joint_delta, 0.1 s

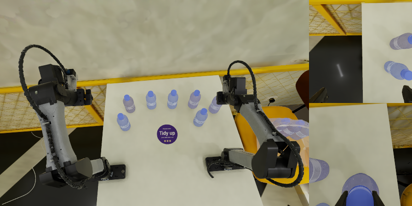R joints -3 70 50 -34 0 0, 323 -330 153, 59 -3 -80, -6 -100 0, 30. L joints 14 77 98 -84 6 11, 272 360 315, 46 1 -89, 2 -100 0, 93. Camera -119 46 919, 49 -1 -87, -7 -100 -3

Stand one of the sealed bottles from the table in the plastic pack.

R411413568366497497470
